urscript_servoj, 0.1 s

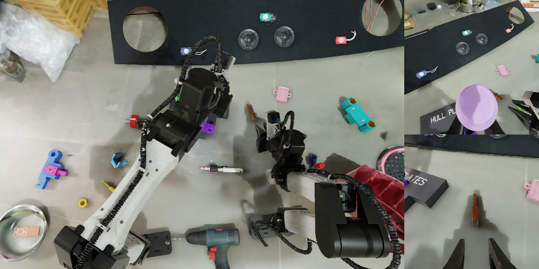R joints -9 85 12 42 -15 -7, 332 -236 54, 85 13 -51, 14 -99 -2, 28. L joints -38 94 85 -20 1 0, 390 -83 297, 67 -55 -49, -64 -77 0, 22. Camera 87 17 829, 30 -5 -95, -15 -99 0
servoj([-0.1489, 1.4891, 0.2144, 0.7275, -0.2615, -0.1284]) # right
rq_move(179) # right
servoj([-0.6689, 1.6392, 1.4773, -0.3508, 0.0164, 0.0081]) # left
rq_move(197) # left

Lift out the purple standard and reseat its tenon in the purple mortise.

rq_move(176) # right
servoj([-0.6735, 1.6232, 1.4804, -0.3792, 0.0050, -0.0007]) # left
rq_move(255) # left
